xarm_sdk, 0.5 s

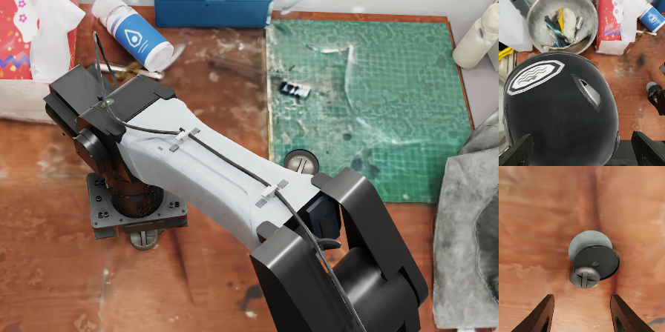R 292 29 43, -1 -1 -100, 14 -99 1, 54. L 281 279 299, 47 2 -88, 1 -100 -2, 92. Camera 8 0 798, 43 -13 -89, -6 -99 11
right.set_servo_cartesian([292.3, 28.6, 43.1, 179.4, 0.8, 7.9])
right.set_gripper_position(499)
left.set_servo_cartesian([281.3, 279.4, 299.5, -178.9, -28.0, 0.0])
left.set_gripper_position(849)

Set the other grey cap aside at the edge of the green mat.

right.set_servo_cartesian([291.0, 28.0, 31.8, 179.3, 0.7, -8.2])
right.set_gripper_position(508)
left.set_servo_cartesian([281.4, 279.4, 299.7, -178.9, -28.1, -0.1])
left.set_gripper_position(850)
